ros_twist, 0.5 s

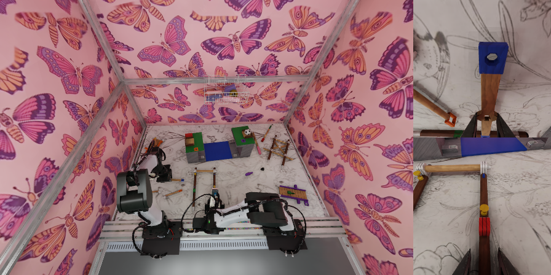R 150 35 23, 86 -4 -50, -5 -100 -1, 29. L 258 297 39, 0 -24 -97, 100 -4 1, 20. Camera -121 73 886, 64 0 -77, -2 -100 -1

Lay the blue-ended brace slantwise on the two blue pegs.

right_twist: {linear: {x: 0.000, y: 0.000, z: 0.000}, angular: {x: 0.00, y: 0.00, z: 0.00}}
right_gripper: {position: 0.031}
left_twist: {linear: {x: -0.003, y: 0.000, z: 0.001}, angular: {x: 0.00, y: 0.01, z: 0.00}}
left_gripper: {position: 0.000}
